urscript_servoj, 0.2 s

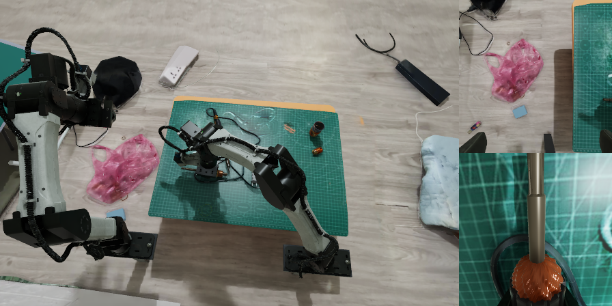R joints 54 132 107 -63 -3 -32, 263 62 21, -1 6 -100, 100 -6 -1, 36. L joints 13 78 99 -84 6 11, 280 358 302, 46 0 -89, 2 -100 1, 94. Camera -133 -30 942, 46 2 -89, 8 -100 2
servoj([0.9404, 2.3067, 1.8727, -1.0939, -0.0442, -0.5656]) # right
rq_move(158) # right
servoj([0.2296, 1.3616, 1.7237, -1.4585, 0.1002, 0.1847]) # left
rq_move(0) # left

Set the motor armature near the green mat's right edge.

servoj([0.9428, 2.2882, 1.9203, -1.1645, -0.0394, -0.5721]) # right
rq_move(255) # right
